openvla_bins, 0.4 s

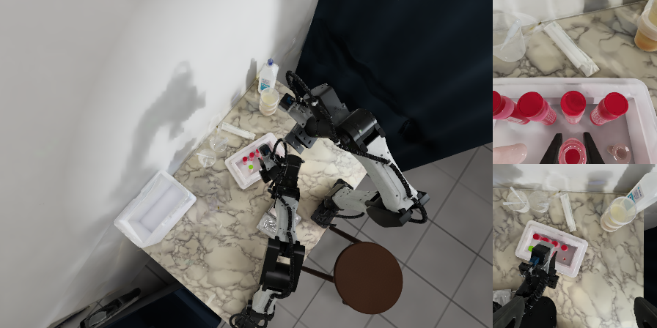R 143 -109 811, -39 -12 91, 59 -79 15, 94. L 62 -20 1058, -44 -52 74, 84 -53 12, 18. Camera 1088, 0 -21 -98

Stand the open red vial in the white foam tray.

128 128 128 128 128 128 255 129 129 132 128 128 128 43
